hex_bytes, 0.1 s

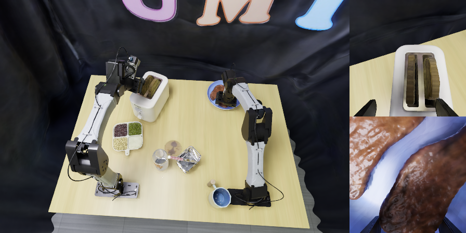R 297 967 583, 3 99 15, 98 0 -20, 66. L -168 729 568, 28 65 70, 92 1 -38, 70. Camera 1002, 1 89 46, 100 -1 0

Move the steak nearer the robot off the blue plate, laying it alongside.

7FB7FF80F80080080058F7C87F687380D8068014C4
